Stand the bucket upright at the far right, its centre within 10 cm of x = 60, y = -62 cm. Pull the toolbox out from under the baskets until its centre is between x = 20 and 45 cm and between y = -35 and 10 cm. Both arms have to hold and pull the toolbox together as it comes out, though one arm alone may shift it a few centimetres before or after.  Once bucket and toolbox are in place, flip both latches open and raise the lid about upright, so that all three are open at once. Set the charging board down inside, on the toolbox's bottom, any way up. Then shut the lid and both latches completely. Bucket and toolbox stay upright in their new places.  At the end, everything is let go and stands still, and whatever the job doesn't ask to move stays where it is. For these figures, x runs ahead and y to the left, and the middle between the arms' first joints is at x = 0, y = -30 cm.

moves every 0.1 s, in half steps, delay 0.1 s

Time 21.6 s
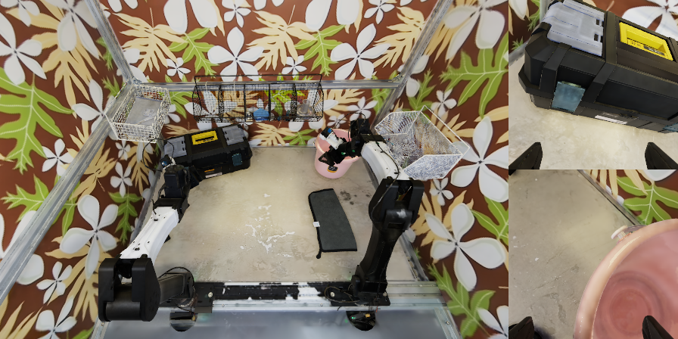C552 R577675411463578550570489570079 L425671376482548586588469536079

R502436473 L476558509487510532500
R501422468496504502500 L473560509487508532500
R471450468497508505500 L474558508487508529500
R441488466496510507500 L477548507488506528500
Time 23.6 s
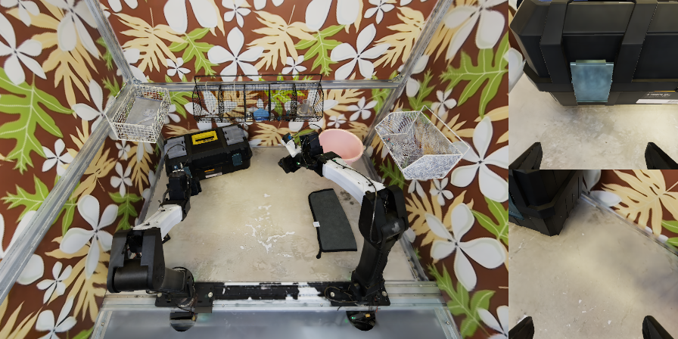C552 R531674403462569561581493558079 L420687379476554581596500528079

R439518504512526507500 L490512496
R454522502509522505500 L490512496
R449530503506522506500 L492510497
R450534504506524506500 L497508498
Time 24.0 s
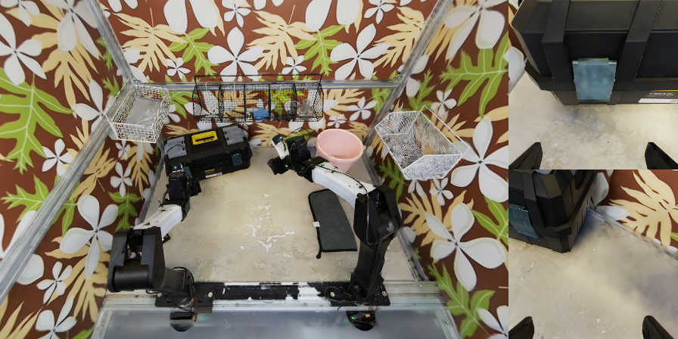C552 R520674402462564567584493554079 L419688379476554580596500529079

R439534507507526507500
R456524506507524507500
R449514506509522508500
R446502511514524511500
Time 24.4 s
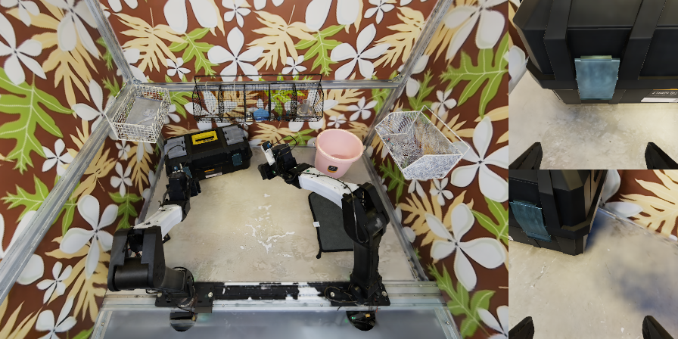C552 R510681400465564568587494549079 L419688379475554580596501529079

R432504515516526512500
R452504513513524510500
R447506510511522509500
R449502511513524510500
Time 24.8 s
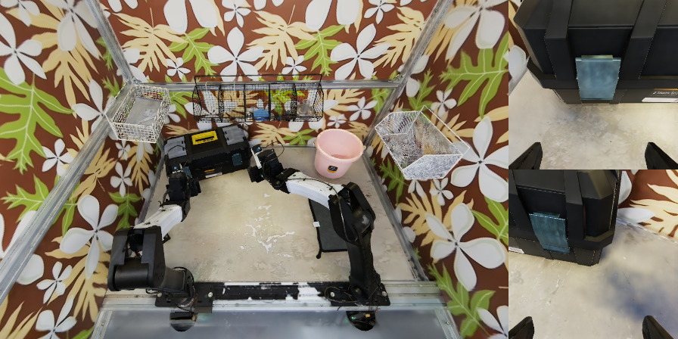C552 R499684400467561572589495545079 L419688378475554580596501529079

R444500515514526511500
R456504510513524510500
R462506505509520508500
R474502508509520508500
